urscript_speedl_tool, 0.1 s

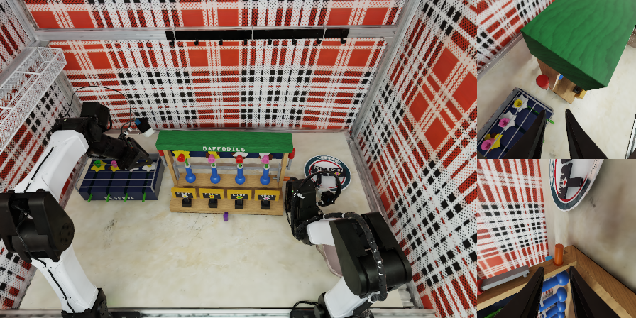R 176 778 531, 1 45 89, -3 89 -45, 38. L -291 656 549, 58 76 29, 54 -9 -84, 30. Camera 877, -1 77 64, 100 1 0

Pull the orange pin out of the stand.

speedl(in_tool([0.003, -0.003, 0.004, 0.03, 0.06, -0.01]), a=5) # right
rq_move(149) # right
speedl(in_tool([-0.028, -0.128, -0.010, -0.16, 0.90, 0.52]), a=5) # left
rq_move(173) # left
